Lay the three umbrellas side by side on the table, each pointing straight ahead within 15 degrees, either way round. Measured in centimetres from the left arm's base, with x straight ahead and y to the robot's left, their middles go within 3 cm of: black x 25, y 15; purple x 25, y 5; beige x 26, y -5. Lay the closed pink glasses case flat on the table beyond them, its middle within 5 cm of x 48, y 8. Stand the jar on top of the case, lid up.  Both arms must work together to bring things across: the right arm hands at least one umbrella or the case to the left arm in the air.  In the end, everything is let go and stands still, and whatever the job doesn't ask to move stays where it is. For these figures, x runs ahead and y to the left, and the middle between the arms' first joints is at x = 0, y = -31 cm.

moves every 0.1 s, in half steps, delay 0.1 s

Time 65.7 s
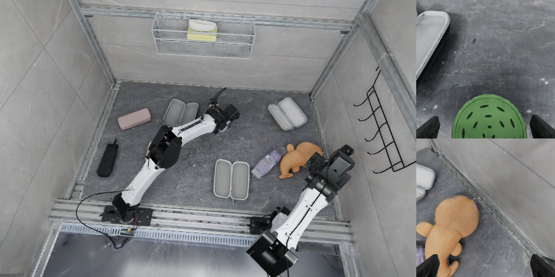C559 R620698337554565554571500430093 L513735415487577563598502518093

L504520500
L504522500
L504520498
L502518499
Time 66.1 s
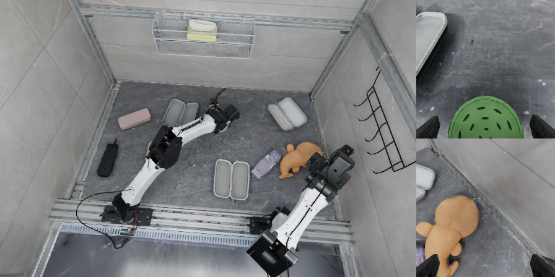C559 R620698337554565554571500430093 L513736415488576564598501518093

L502510499
hold
L500498500500500500460
L500498500500500500460
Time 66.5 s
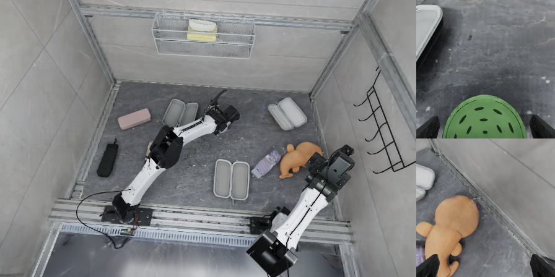C559 R620698337554565554571500430093 L514738415488577563598501517084

L500498500500500500460
L500498500500500500460
L500498500500500500460
L500498500500500500460
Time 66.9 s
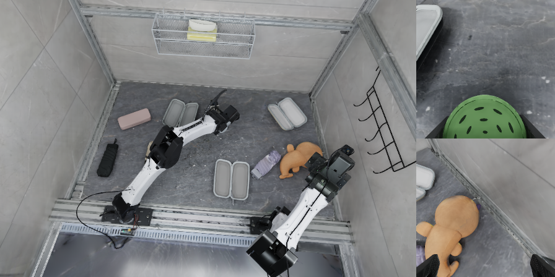C559 R620698337554565554571500430093 L514738415488577563599501517067

L500484500
L500470500
L500448500
L502426504
L499414503
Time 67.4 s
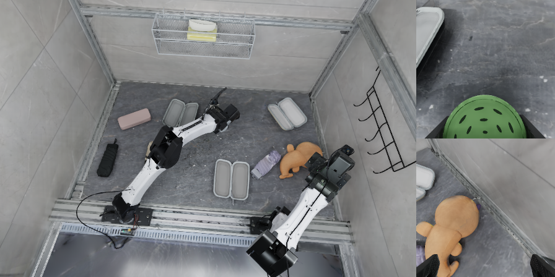C559 R620698337554565554571500430093 L514735415488578562599502517067

L496416500
L491448495
L490474494498498505490
L488496494496498506490
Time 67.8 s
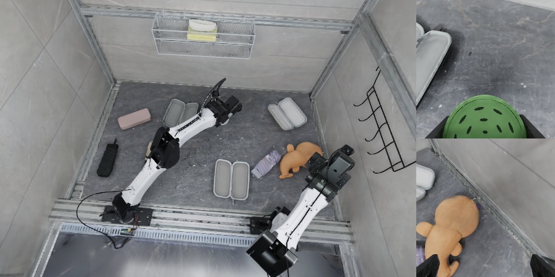C559 R620698337554565554571500430093 L515723416490577563599499517067

L491498495
L496490500
L498482501
L501482502
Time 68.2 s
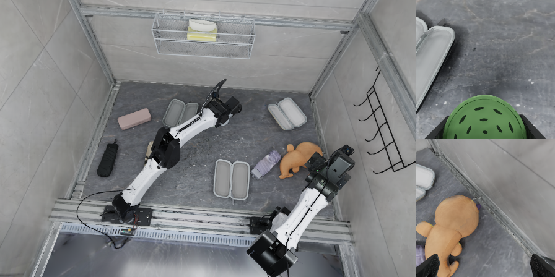C559 R620698337554565554571500430093 L514725415487578561599503517067

L499488503
L499490503
L499490503
L499492503
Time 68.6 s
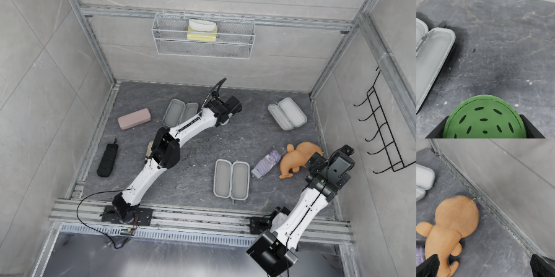C559 R620698337554565554571500430093 L514724415488578562599502517067

L498496501
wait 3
L470480503
L443462506
L420444510
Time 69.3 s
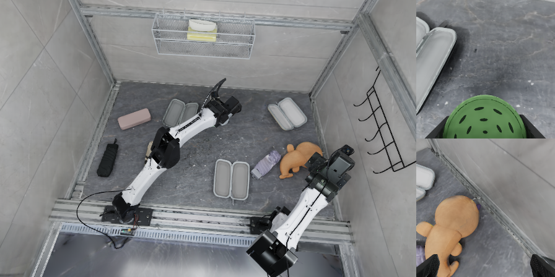C559 R620698337554565554571500430093 L513725415487578562598503518067

L421416520507502492490
L428410521510504488490
L462436514508508489490
L463462507505510491490
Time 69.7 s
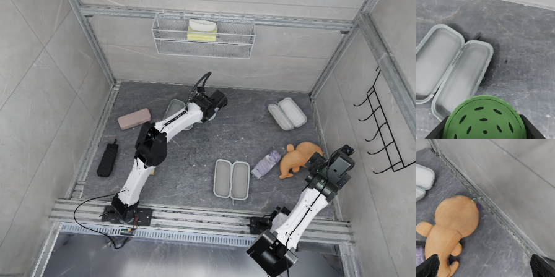C559 R620698337554565554571500430093 L496717416482577561597505522067

L454480507501510493490
L438484505499510494490
L455472513503508492490
L455466517506508488490
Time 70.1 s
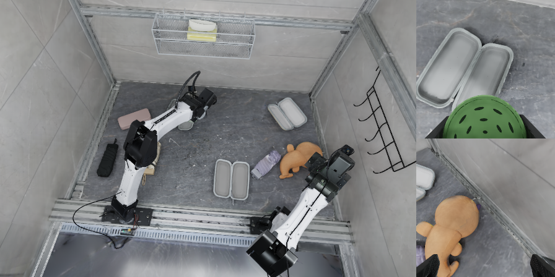C559 R620698337554565554571500430093 L485717417482578560598507521067

L455470513506510488490
L441478506505510491490
L458476509505510491490
L457474516506510490490
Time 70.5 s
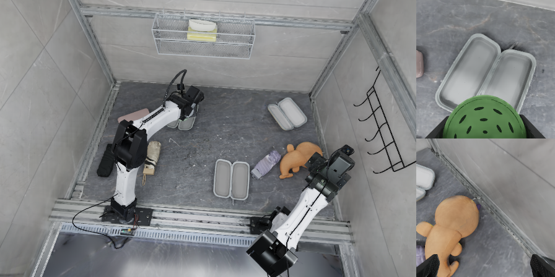C559 R620698337554565554571500430093 L475716417482578560598506521067

L457474516506510490490
L442480513505510491490
L457478512505510491490
L458476514506510490490
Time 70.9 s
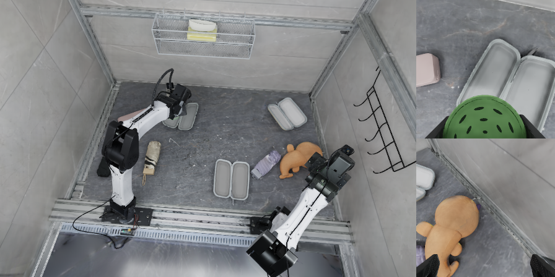C559 R620698337554565554571500430093 L462716419482578559597506522067

L456476515506512490490
L443478512506512490490
L458476514507512492490
L459476516509512491490
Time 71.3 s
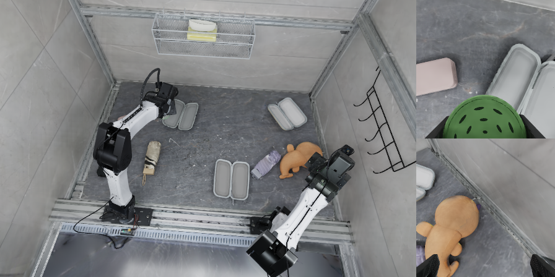C559 R620698337554565554571500430093 L450716420482579559597506523067

L459476516509514491490
L445480515507514492490
L459476516507512492490
L458474518510512493490
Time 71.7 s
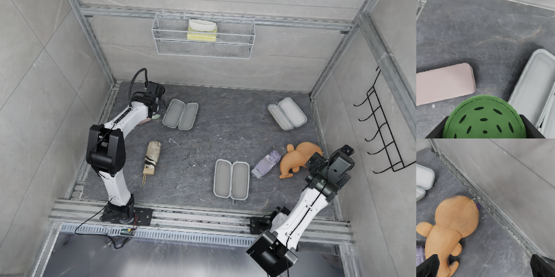C559 R620698337554565554571500430093 L439716421482579558597505523067

L457476516510514493490
L445478515509514491490
L459476516510512493490
L458476518510512493490
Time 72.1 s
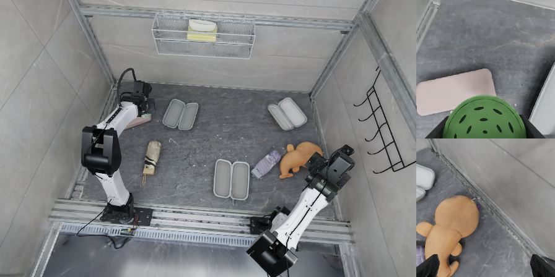C559 R620698337554565554571500430093 L427716422482580558597505523067

L459478520510514493490
L446480522510516493490
L458480518510512493490
L470504517511514495490
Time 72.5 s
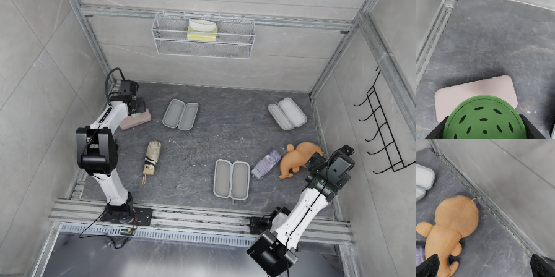C559 R620698337554565554571500430093 L416716423483580558597504524067

L485530519511516495490
L489540519510516493490
L493548523511512495490
L502558528511512495490
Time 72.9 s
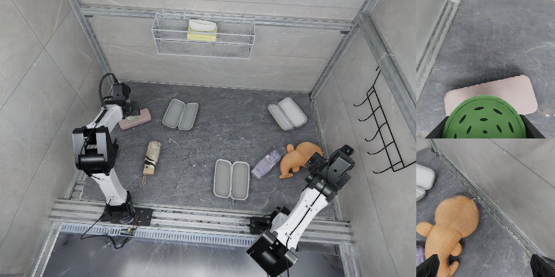C559 R620698337554565554571500430093 L411721422484580558597504522067

L515562526509512496490
L518556523509512496490
L517526525511510495490
L516510523511510495490
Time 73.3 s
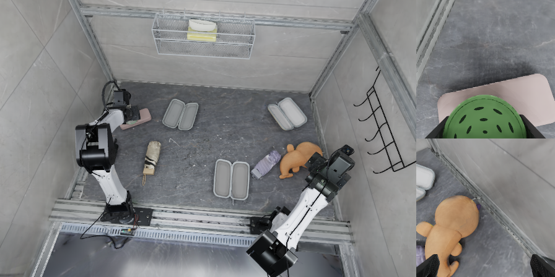C559 R620698337554565554571500430093 L409730422483579559597504522067

L518510518506510495490
L518508514505510493490
L517510512504510494490
L517510512504510494490
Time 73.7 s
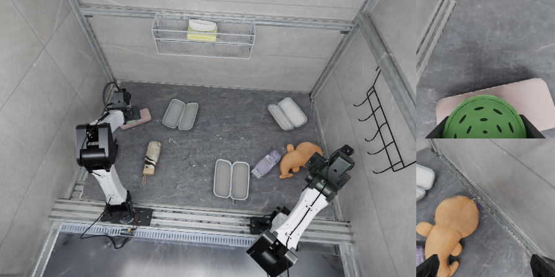C559 R620698337554565554571500430093 L409730424484578561598504522067

L513508509503508496490
L511508504501506497490
L507508501499504498528
L505508497497502499528
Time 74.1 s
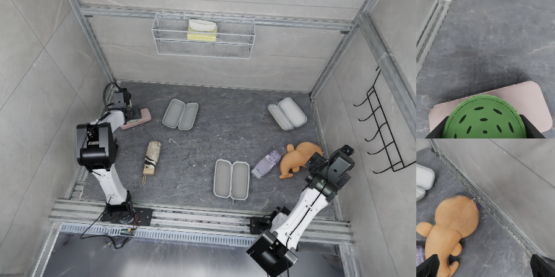C559 R620698337554565554571500430093 L410730425487576563598502518068

L503508496497500499525
L500504496
hold
hold
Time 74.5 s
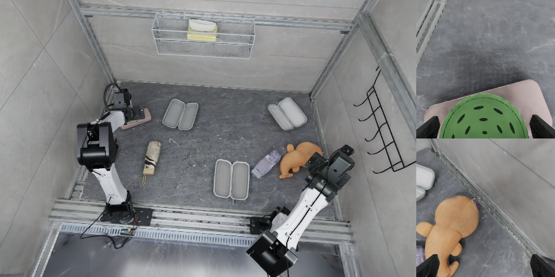C559 R620698337554565554571500430093 L411732425488577563598501518093

L499478498
L499458498
L498428496
L498396496
L500384482
L502386463506500499500
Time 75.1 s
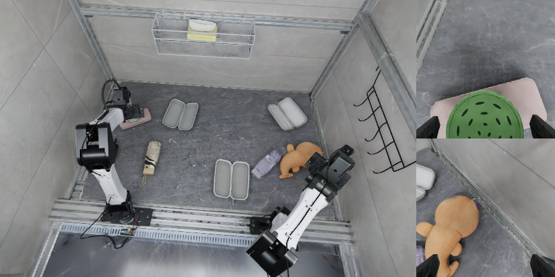C559 R620698337554565554571500430093 L411727424488579561598501518093

L500420464
L499450476
L501474488
L501480493
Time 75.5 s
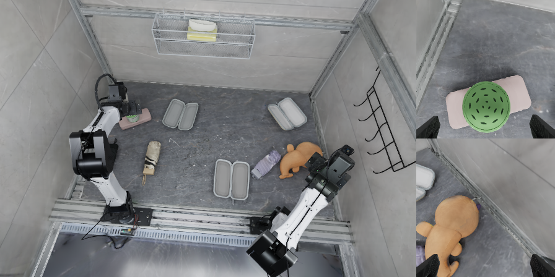C559 R620698337554565554571500430093 L411717421488578562598501518093

L501476497
L500474500
L500474500
L501474502
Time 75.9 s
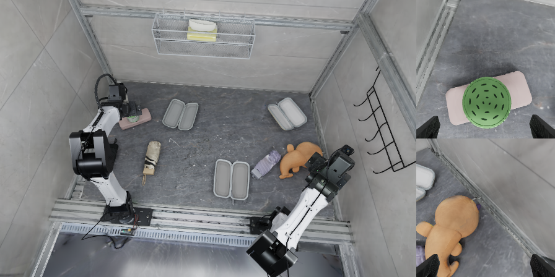C559 R620698337554565554571500430093 L411717420488579560598501517093

L499478503
L499486503
L501496502
hold
